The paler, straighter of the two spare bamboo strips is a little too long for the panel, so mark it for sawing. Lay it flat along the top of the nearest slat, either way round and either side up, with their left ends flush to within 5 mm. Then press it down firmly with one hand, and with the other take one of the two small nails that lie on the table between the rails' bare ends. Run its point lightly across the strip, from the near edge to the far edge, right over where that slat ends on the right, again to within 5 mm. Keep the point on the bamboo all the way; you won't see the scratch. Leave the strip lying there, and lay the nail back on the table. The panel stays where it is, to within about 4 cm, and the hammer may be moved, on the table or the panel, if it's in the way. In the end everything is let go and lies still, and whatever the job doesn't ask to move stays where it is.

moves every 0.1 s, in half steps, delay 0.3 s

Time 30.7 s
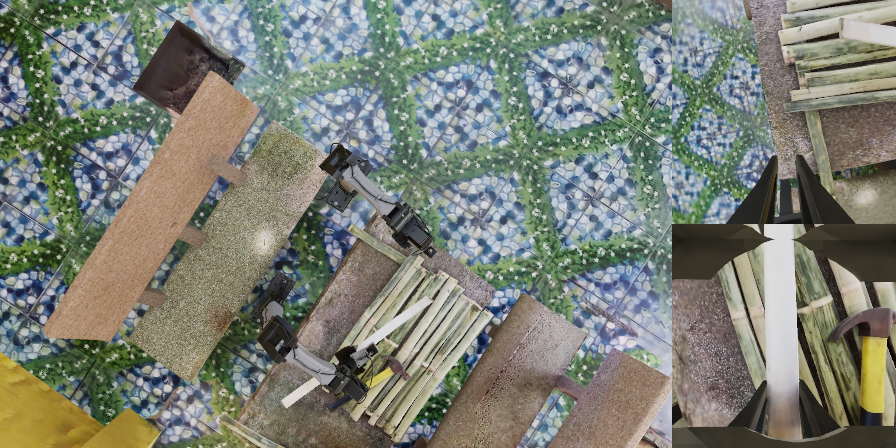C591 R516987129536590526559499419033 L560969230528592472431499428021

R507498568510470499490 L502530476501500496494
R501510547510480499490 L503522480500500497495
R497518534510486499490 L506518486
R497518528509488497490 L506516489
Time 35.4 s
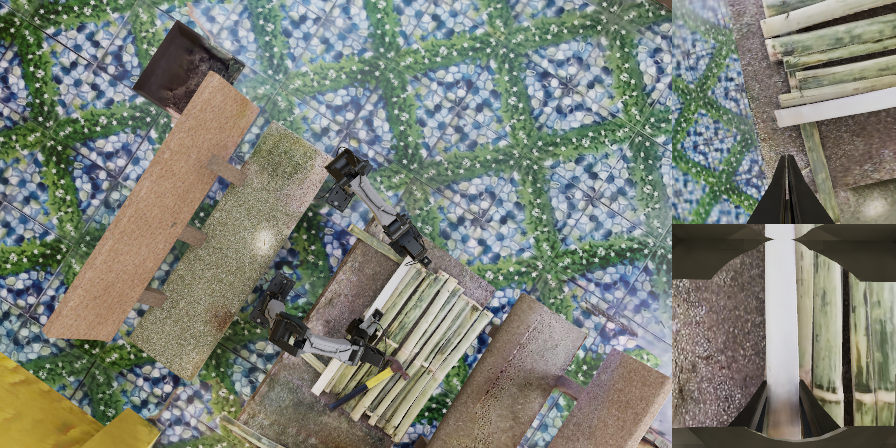C591 R525999153527589537581500441033 L558980223528592473428501430003

R497500508506502500490
R496498510506502500490
R496498510506502500490
R493498510507502502490
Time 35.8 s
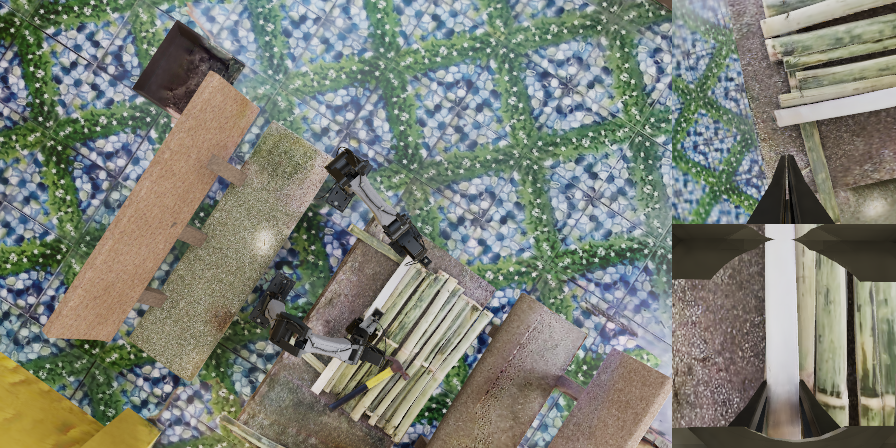C591 R524999153527589537580500441033 L558980223528592473428501430003

R493498510507502502490
R493498510507502502490
R493498510507502502490
R493498510507502502490
R493498510507502502490
R493498510507502502490
R494498508
R499496504
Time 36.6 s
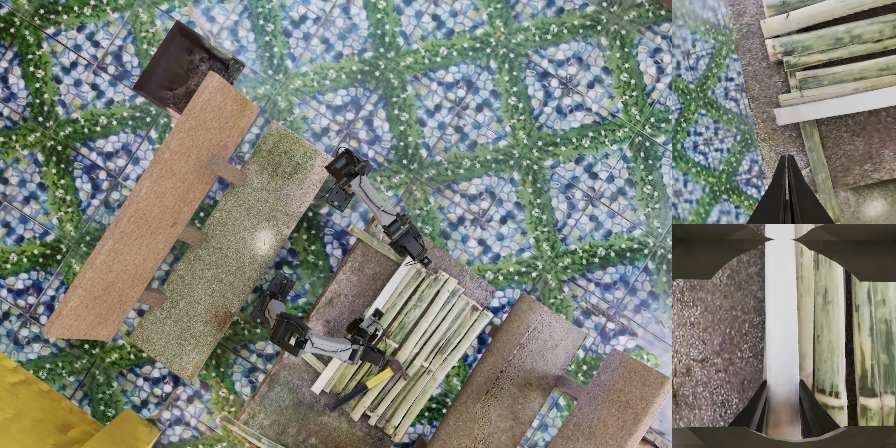C591 R525999153527589537580500440033 L558980223528592473428501430003

R499496501
R499496501
R499496501
R499496501
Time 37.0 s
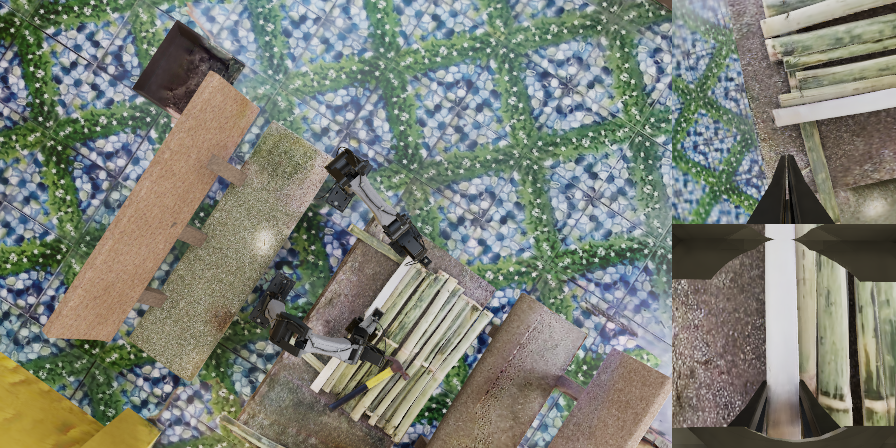C591 R524999154527588539580502440033 L558980223528592473428501430003

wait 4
R500496500
R500496500
R499496499
R497494497499502499490
R497494497
R499494499
R499494499
R499494499
R499494499
R499496499
R500496497
R501494496
R503494497
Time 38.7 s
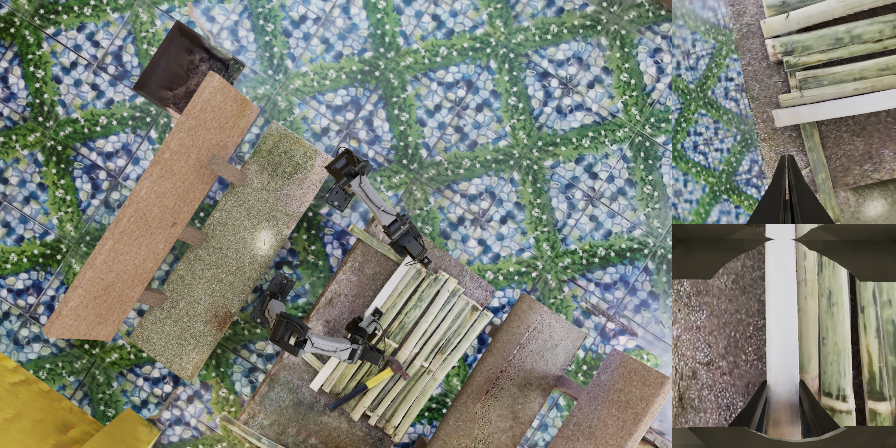C591 R524999155527588539580502439033 L558980223528592473428501430003

R503494497
R503494497
R501494496
R501494496
R503494497
R503496497
R503496497
R501496496
R501496496
R503496497
R503496497
R501496496
R501496496
R503496497
R503496497
R501496496
R503494492
R506494486497498497490
R507494487
R506494489
R506494489
R506492489
R506494489
R506494489
R506494489
R506492489
R506494489
R507494490
R507492493
R507494493
R507494493
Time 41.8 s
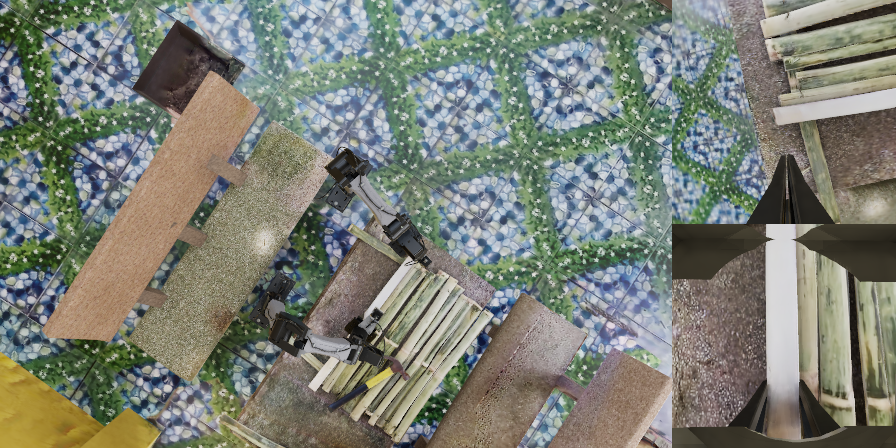C591 R524999154528588539579502439033 L558980223528592473428501430003

R507494493
R507494493
R507492493
R507494493
R503496494
R499500496
R499500496
hold
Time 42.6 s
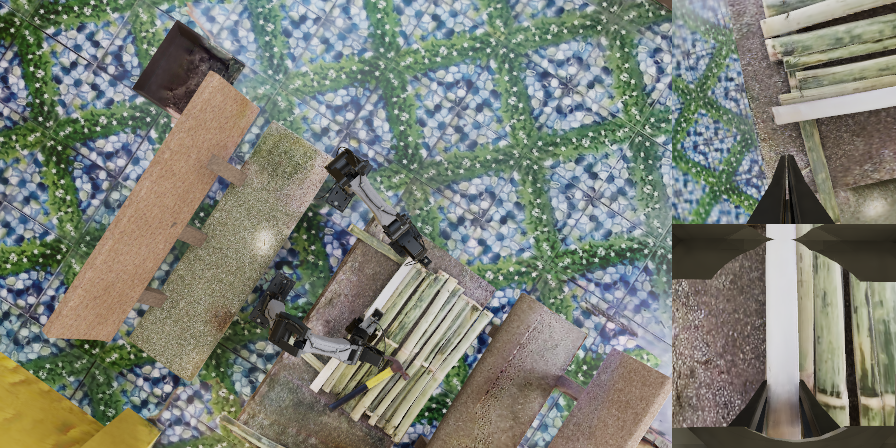C591 R525999154529588538580501439033 L558980223528592473428501430003

hold
R499504499500500503490
R499508499
R497512500503500506490
R496516501501500507490
R496520501503500509490
R493526501504500510490
R494526503504500510490
R493524501504500510490
R494520503503500509528
R494518503503500509528
